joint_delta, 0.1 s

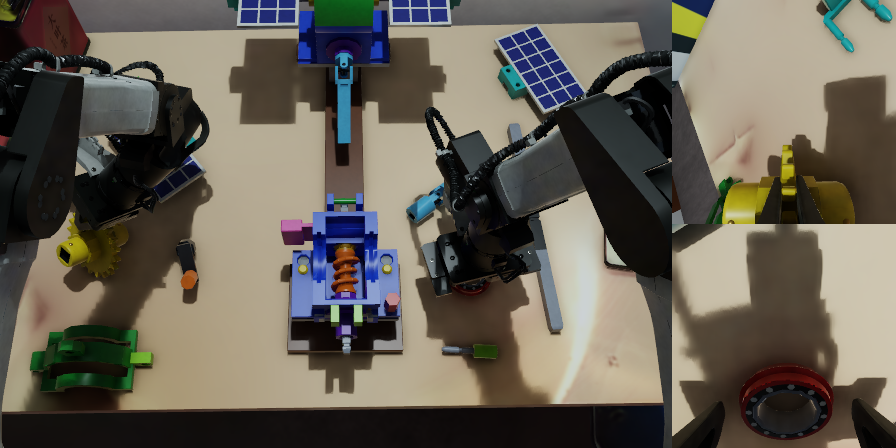R joints 22 136 63 -18 0 8, 315 -185 18, 0 -1 -100, 24 -97 1, 89. L joints -13 152 98 -58 -39 -62, 383 329 60, -14 68 -72, 61 -51 -61, 10. Camera 12 -7 856, 41 0 -91, -1 -100 -1

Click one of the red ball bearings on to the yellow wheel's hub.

R497504505506496491501 L500500500500500500490
